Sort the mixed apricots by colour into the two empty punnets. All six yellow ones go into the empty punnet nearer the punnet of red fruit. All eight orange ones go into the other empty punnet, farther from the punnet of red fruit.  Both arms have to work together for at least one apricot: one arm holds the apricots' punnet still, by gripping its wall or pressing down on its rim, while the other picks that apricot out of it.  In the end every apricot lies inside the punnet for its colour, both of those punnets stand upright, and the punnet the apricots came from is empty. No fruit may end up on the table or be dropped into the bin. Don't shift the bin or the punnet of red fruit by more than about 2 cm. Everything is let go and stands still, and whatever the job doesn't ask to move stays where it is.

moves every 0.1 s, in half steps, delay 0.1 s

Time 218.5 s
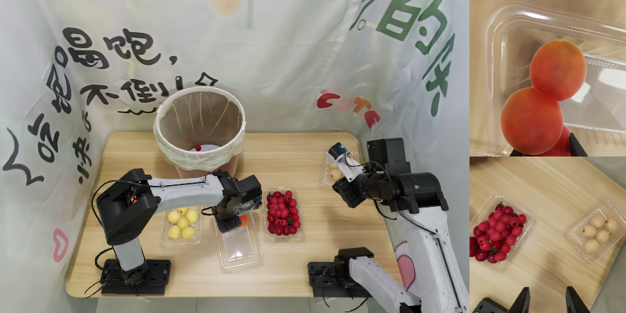C557 R571667337483588545581486557034 L493717323499600499539499408035

L431418469500454502500
L422436464497446505500
L418450465497442505500
L420454467497440505500
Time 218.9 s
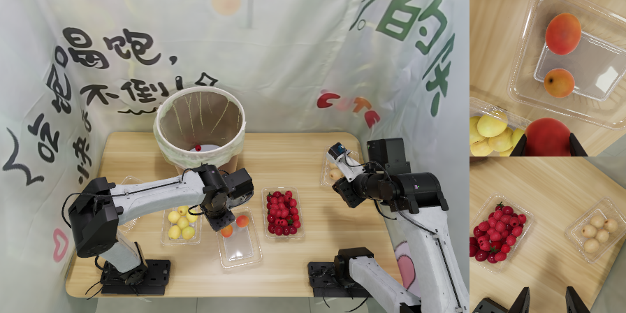C557 R571667337483588545581486557034 L487704319501600500556499417035

L421456470496440503500
L420458477498438502500
L417470481496438503500
L415478482496438503500
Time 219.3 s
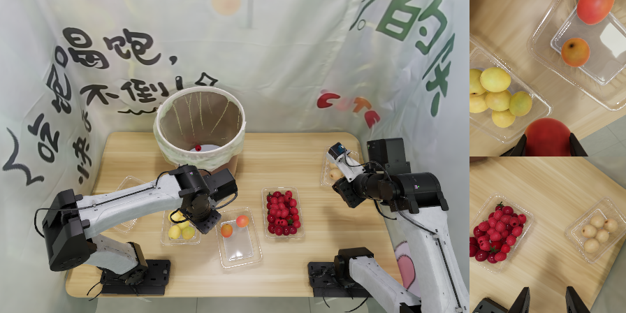C557 R571667337483588545581486557034 L477698315501600500577499436035

L414490486496438503500
L417496490498440502500
L420500495498442502500
L422500499498442500500
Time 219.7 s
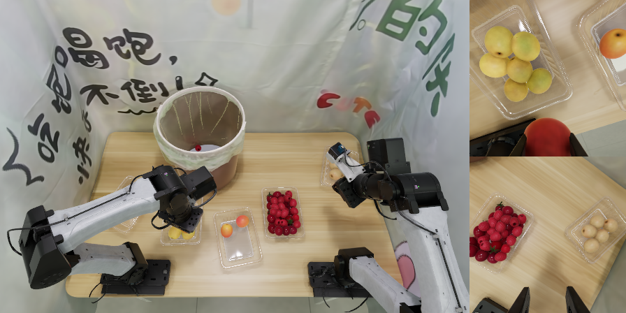C557 R571667337483588545581486557034 L465697314501600500592499462035

L425502504498444500500
L426502506498444500500
L429502512498446500500
L430504516498448500500
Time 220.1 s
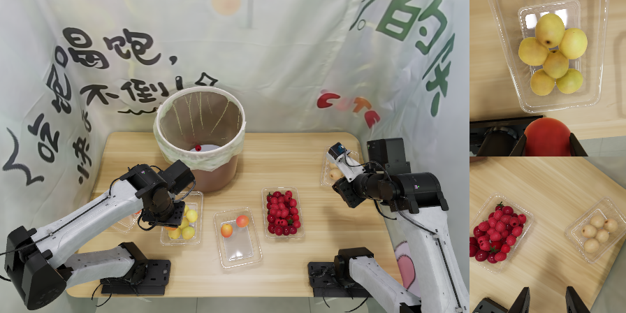C557 R571667337483588545581486557034 L454698317501600500600499492035

L430504520498450500500
L433504523498452500500
L436504529500454500500
L437504534500456500500
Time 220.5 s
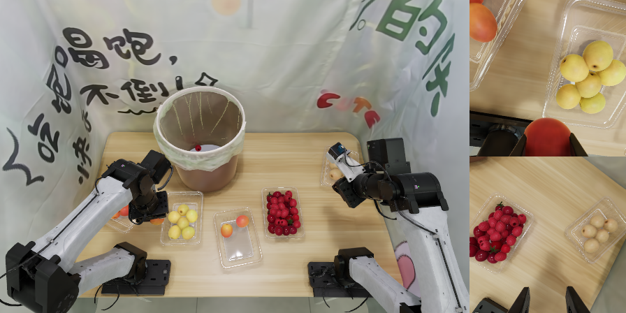C557 R571667337483588545581486557034 L443699322501600499597500524035

L439506542500456500500
L440504550502456500500
L442500560506456499500
L444496570510456500500
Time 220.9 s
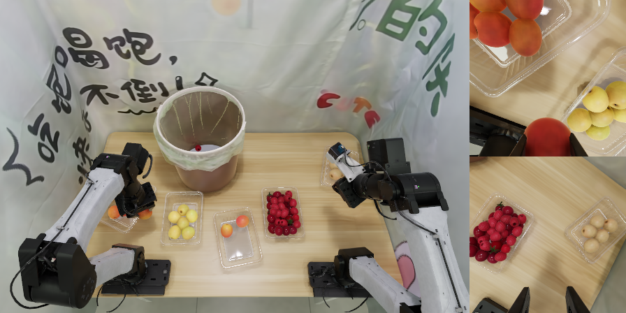C557 R571667337483588545581486557034 L432702328500600495587502550035

L444494578510454500500
L442494580510452500500
L441494583508450500500
L445494576509452502500
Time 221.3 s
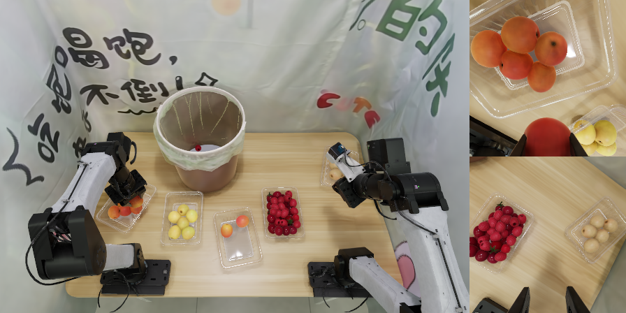C557 R571667337483588545581486557034 L423704338501600496572502570035

L462492556509464502500
L468490547509468502500
L469490541506470501500
L467490541506472501500
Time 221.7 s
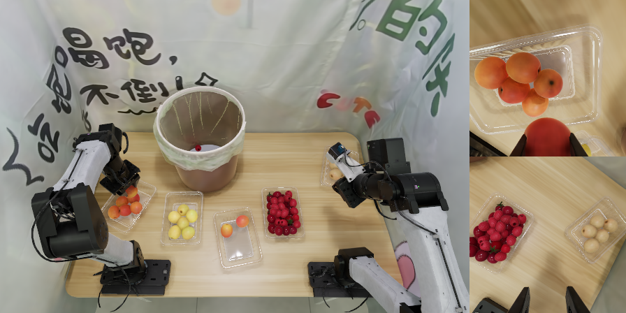C557 R571667337483588545581486557034 L417705347501600497558501582035

L470490536506476501500
L477490529506480501500
L478488525504484501500
L479490520504488501500
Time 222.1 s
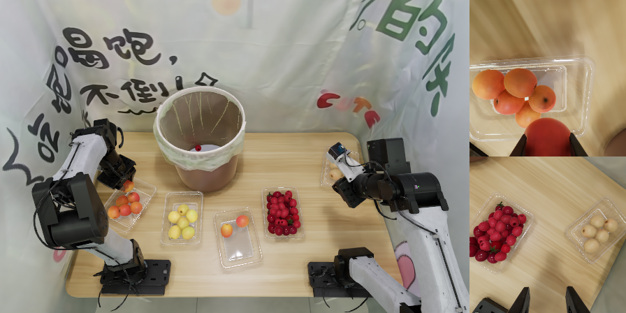C557 R571667337483588545581486557034 L414705352501600498548501587035

L479490516504490501500
L478490514504492501500
L477490517504492501500
L480490514504494501500
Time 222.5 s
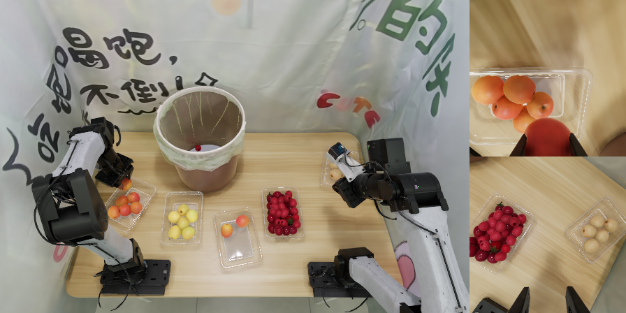C557 R571667337483588545581486557034 L411705354501600498545501589035

L486488511
L491488508
L491488508
L491488506
L491488508
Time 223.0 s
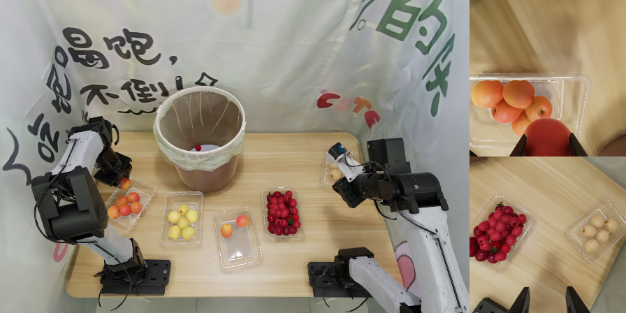C557 R571667337483588545581486557034 L410705355501600499544501590035

L493490505
L496494501
L500498498
L499498496
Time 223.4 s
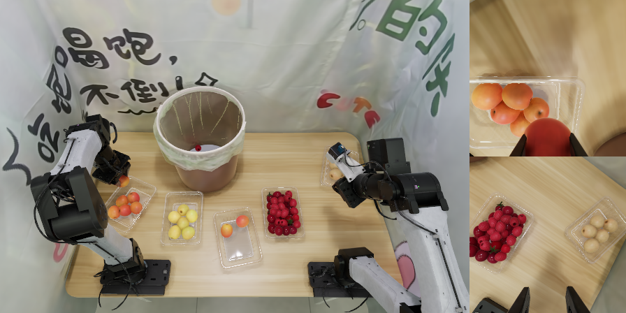C557 R571667337483588545581486557034 L409704356501600501543499590035

L501498496
hold
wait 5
L500526500
L502552498
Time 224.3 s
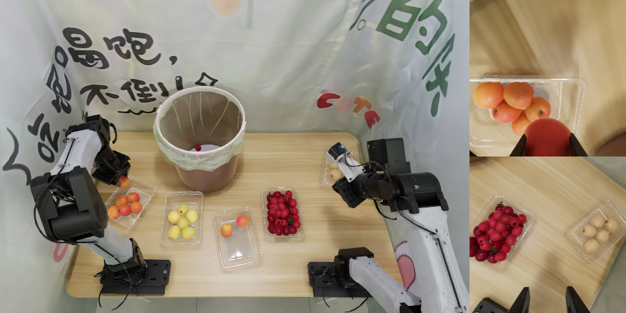C557 R571667337483588545581486557034 L409704355501600500543500590035

L502578498
L502590500
L498574509
L496558513
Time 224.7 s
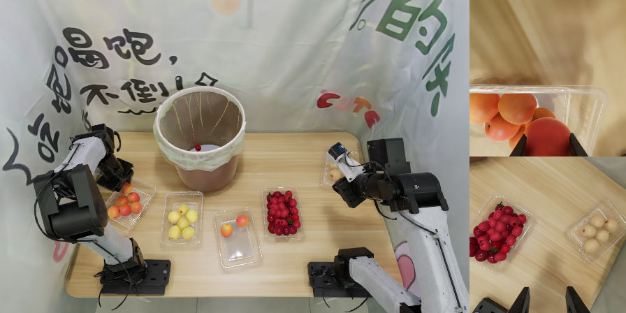C557 R571667337483588545581486557034 L410714353501600498543501590035

L496544513
L500542508
L500534502500500500514
L502526500498500498509
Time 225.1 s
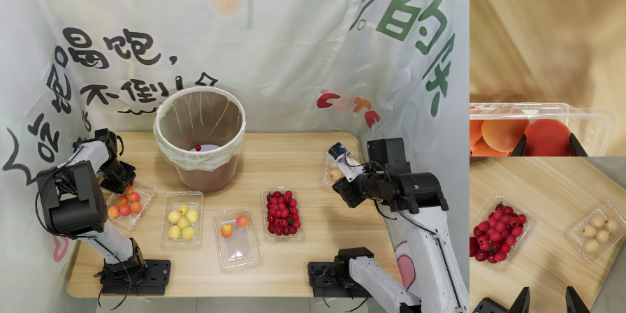C557 R571667337483588545581486557034 L409719355501600501543499590037

L502518498
L501516496
L501516496
L501516496
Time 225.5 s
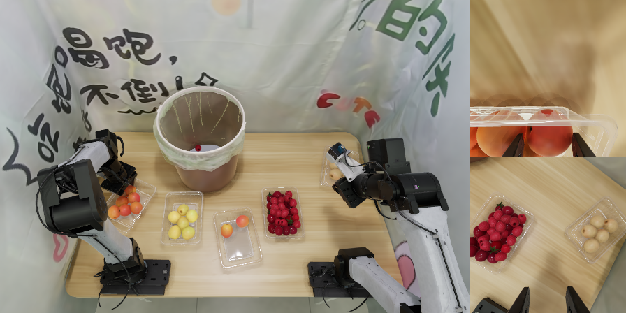C557 R571667337483588545581486557034 L409720355501600501543499590044

L503514495
L505464493
L509414494
L515400485500518500500
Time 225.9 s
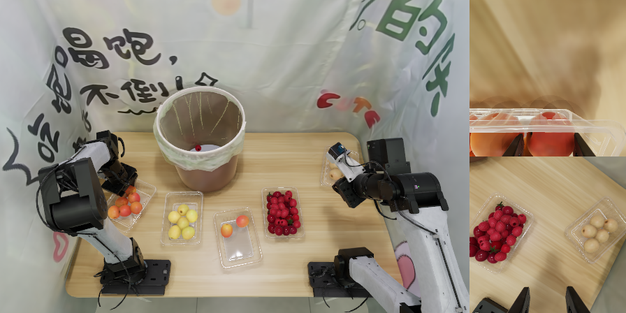C557 R571667337483588545581486557034 L410720355501600499543500590044

L522404475504532501500
L530434454500546500500
L534454446496554499500
L534464446494558499500
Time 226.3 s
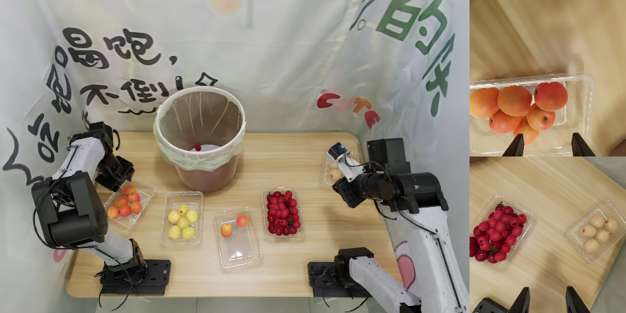C557 R571667337483588545581486557034 L411708353501600502553498585044

L534468446494560499500
L535468450496562501500
L535468450498562500500
L534468453498560500500
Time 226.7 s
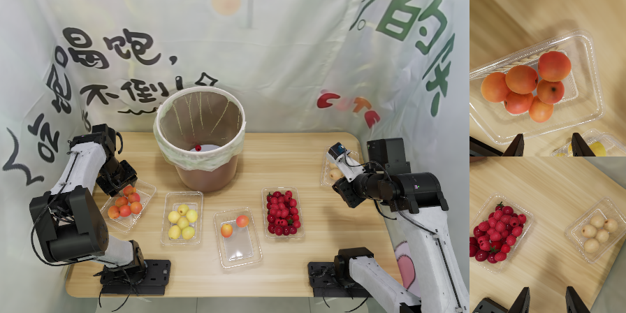C557 R571667337483588545581486557034 L416704346501600500574499567044

L532468453498560500500
L532470453498560500500
L534472453498560500500
L536476452498560500500
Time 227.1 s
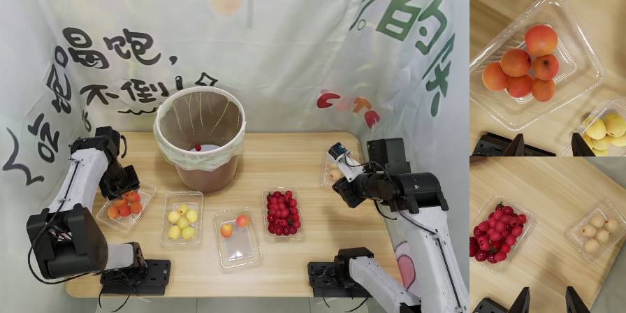C557 R571667337483588545581486557034 L420699340501600500590499544044

L536478454498560500500
L536484456498560500500
L536488456498558500500
L537494458498558500500
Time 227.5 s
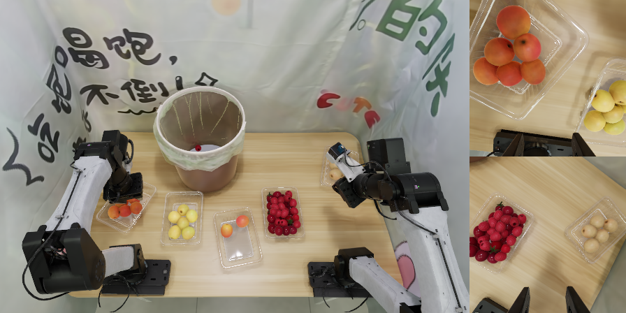C557 R571667337483588545581486557034 L426697334501600500599499517044

L537496460498558500500
L538498464500558500500
L538498466500556500500
L537498468500556500500
